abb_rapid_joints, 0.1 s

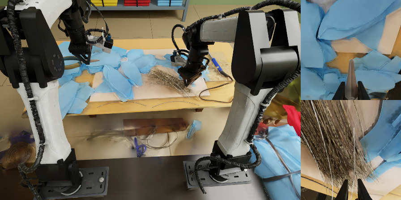R joints 5 112 80 -59 1 -29, 356 -200 39, -1 -1 -100, 56 -83 1, 14. L joints -2 126 122 -87 0 86, 421 216 126, -2 0 -100, -100 -4 2, 18. Camera -82 12 548, 57 -7 -82, -7 -100 3
T_ROB_R: MoveAbsJ [5.4,111.9,80.2,-58.6,0.9,-28.8], vmax, fine, tool0;
T_ROB_R: g_MoveTo 14.1;
T_ROB_L: MoveAbsJ [-1.8,126.4,122.1,-86.7,0.0,85.5], vmax, fine, tool0;
T_ROB_L: g_MoveTo 18.4;

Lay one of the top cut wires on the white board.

T_ROB_R: MoveAbsJ [5.1,112.3,78.5,-55.6,1.0,-27.1], vmax, fine, tool0;
T_ROB_R: g_MoveTo 13.8;
T_ROB_L: g_MoveTo 0.0;
